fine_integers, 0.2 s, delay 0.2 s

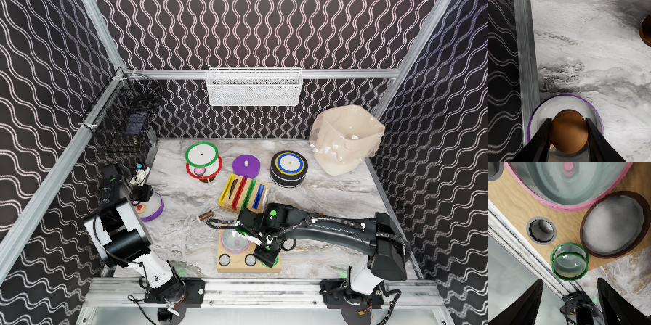R 99 -19 122, -1 -2 -100, 87 -50 1, 66. L 348 476 88, 51 -4 -86, -12 -99 -2, 39. Camera -130 56 870, 63 1 -77, 1 -100 -1
9918,-1898,12167,27060,15631,-279,6588,34792,47551,8837,30118,-1838,8370,3931

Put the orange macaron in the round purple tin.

9918,-1906,12156,27061,15606,-295,6686,35045,47422,7643,29890,-2126,8059,3596
